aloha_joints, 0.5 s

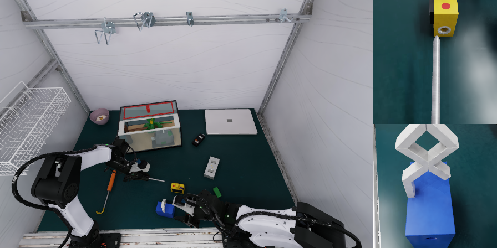R joints 63 59 9 16 -12 -7, 100 -31 64, 19 82 -53, 97 -24 -2, 55. L joints -11 103 56 -45 50 90, 255 126 55, -16 -75 -64, -98 21 0, 16. Camera -129 -75 856, 67 0 -74, -2 -100 -2
[-0.198, 1.797, 0.981, -0.784, 0.868, 1.567, 0.17, 1.102, 1.030, 0.165, 0.288, -0.203, -0.116, 0.59]

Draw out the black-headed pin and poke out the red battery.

[-0.198, 1.797, 0.981, -0.784, 0.868, 1.567, 0.00, 0.947, 0.929, 0.431, -0.275, -0.241, -0.291, 0.59]
